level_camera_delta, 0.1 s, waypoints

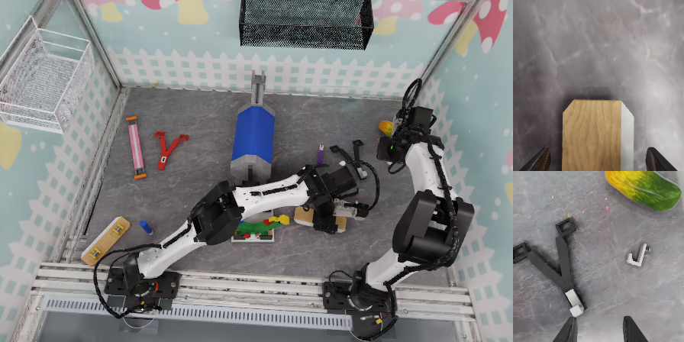R 412 806 525, 10 87 49, 98 0 -21, 35. L 244 905 344, 43 90 -8, -23 2 -97, 71. Camera 944, 1 87 49, 100 -1 0

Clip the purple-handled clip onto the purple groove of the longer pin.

R500500500500499501499 L496444507503477492484
